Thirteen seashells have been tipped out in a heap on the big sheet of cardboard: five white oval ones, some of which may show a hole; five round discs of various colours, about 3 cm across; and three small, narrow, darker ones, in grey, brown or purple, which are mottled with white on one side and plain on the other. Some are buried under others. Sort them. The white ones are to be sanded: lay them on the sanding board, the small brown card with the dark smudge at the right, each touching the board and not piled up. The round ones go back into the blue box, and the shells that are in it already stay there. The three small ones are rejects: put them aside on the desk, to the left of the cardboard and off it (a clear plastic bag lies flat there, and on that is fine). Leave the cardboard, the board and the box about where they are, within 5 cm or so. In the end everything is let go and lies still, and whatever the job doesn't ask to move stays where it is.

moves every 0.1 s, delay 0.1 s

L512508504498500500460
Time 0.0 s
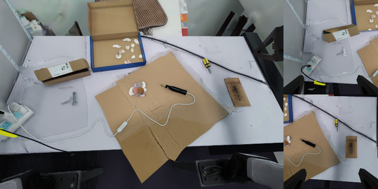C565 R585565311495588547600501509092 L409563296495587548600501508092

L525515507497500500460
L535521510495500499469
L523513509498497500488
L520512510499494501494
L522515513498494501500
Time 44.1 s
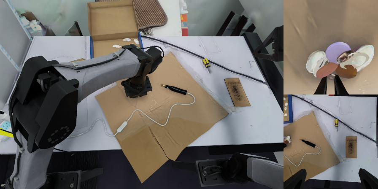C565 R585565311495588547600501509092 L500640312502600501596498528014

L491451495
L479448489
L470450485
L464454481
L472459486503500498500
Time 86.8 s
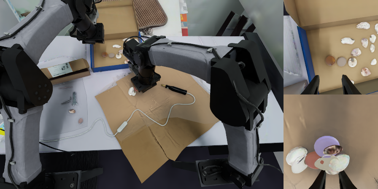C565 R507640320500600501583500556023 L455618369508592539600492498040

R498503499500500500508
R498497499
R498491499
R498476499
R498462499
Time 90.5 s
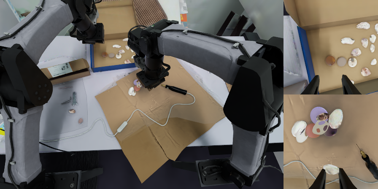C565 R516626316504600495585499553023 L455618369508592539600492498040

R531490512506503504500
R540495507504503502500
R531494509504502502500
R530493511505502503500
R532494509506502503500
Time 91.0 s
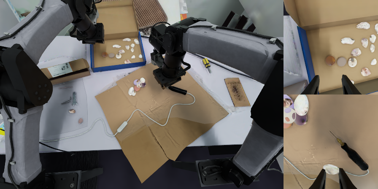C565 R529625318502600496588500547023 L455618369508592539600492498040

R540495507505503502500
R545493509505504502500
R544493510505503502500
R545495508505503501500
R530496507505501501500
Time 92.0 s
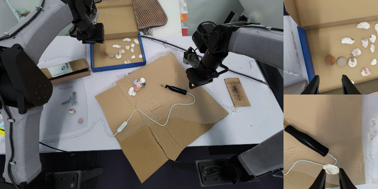C565 R560625318501600497594501533023 L455618369508592539600492498040

R547497505504502500500
R532496505504500500500
R532496505504500500500
R536496505504500500500
R543496504504502499500
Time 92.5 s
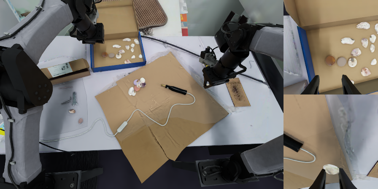C565 R575625319500600497596501527023 L455618369508592539600492498040

R549497503504503499500
R547497503504502499500
R547497503504501499500
R534497503504500499500
R534497504504500499500
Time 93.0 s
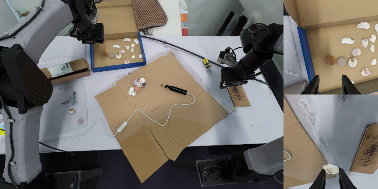C565 R592626318499600497598501519023 L455618369508592539600492498040

R538497506503500498500
R545498506503502498500
R551500508503503498500
R550505507502502499500
R549508506501502499500
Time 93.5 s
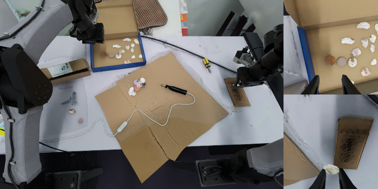C565 R607625318500600500599500513023 L455618369508592539600492498040

R536506506
R526513507501499499500
R518520507501499498500
R517525507
R517525505501501499500
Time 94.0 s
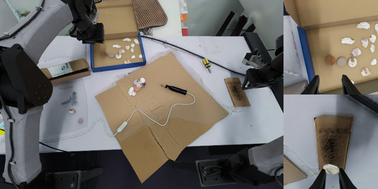C565 R617628319500600500600500509023 L455618369508592539600492498040

R515524502
R513521501
R510519500
R508518500
R506518499
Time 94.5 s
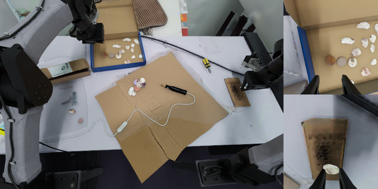C565 R620633320500600501600500508023 L455618369508592539600492498040

R506519499
R506519499
R506516499
R506513499
R506511499
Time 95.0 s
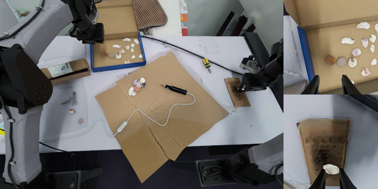C565 R620637320500600501600500508023 L455618369508592539600492498040

R506510499
R506510498
R505509498
R503505498
R501502500500500499514
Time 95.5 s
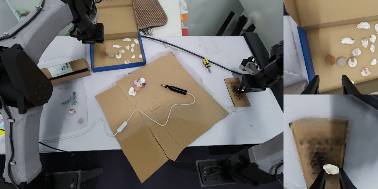C565 R621639320500600500600500508023 L455618369508592539600492498040

R501500500500500499510
hold
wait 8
R498477500
R496454500500501500500
R484448501500503500500
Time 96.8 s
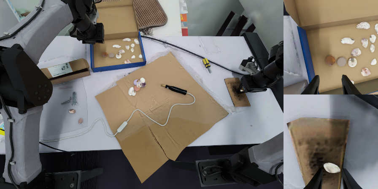C565 R621639320500600500600500509034 L455618369508592539600492498040

R472447502501504499500
R461455498501504500500
R455469497499505501500
R455479497499506501500
R453485496499507501500
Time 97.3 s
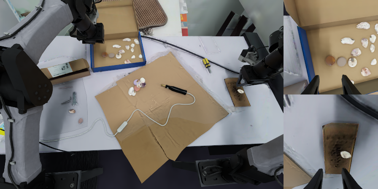C565 R610626322500600501600500507034 L455618369508592539600492498040

R466488493499506501500
R466489493499507500500
R463488494500507500500
R457489495500508500500
R466488495501506500500
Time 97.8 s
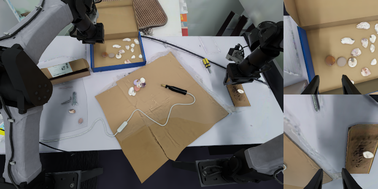C565 R595626323500600500600500504034 L455618369508592539600492498040

R468488496501507500500
R466489495501508500500
R458489496501507500500
R466489496501505500500
R468489496501506500500
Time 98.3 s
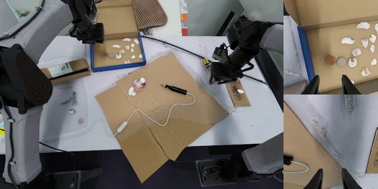C565 R580626323500600500600500501034 L455618369508592539600492498040

R467488497501508500500
R459488498501508500500
R467488498501506500500
R468488501501506500500
R467489502500507500500
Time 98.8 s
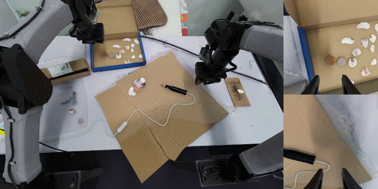C565 R566625322500600500600500498034 L455618369508592539600492498040

R460490503500508500500
R468495500499506500500
R469497497497506500500
R467497498497507500500
R459495501498507500500
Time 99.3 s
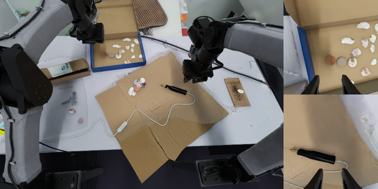C565 R553624323499600502600501493034 L455618369508592539600492498040

R467496498498505500500
R468496497498506500500
R467496497497507499500
R459496500498507500500
R468496497498505499500
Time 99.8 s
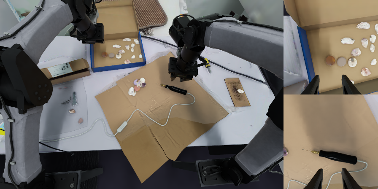C565 R538623325499600502599502489034 L455618369508592539600492498040

R469496495497506499500
R468496496497507499500
R461496499497507499500
R471498495497505499500
R470498493497505498500
